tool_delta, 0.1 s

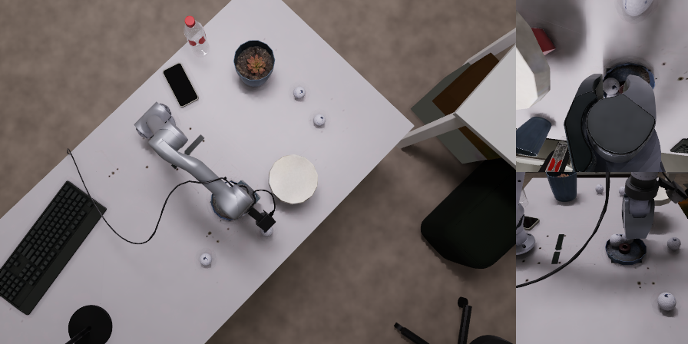R -45 1265 6, 8 99 9, -67 12 -73, 49. Camera 1324, 0 100 7, 100 0 0

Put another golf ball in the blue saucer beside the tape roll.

R520526479499503511499
